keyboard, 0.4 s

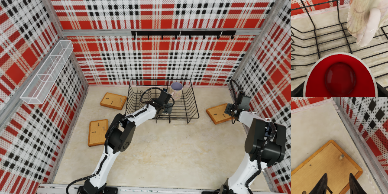R 541 805 559, 31 70 64, 90 0 -44, 36. L 94 808 603, 20 72 66, 95 2 -31, 93. Camera 887, -2 77 64, 100 2 0

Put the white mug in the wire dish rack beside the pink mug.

L> a7 r27 s12 k1 j1
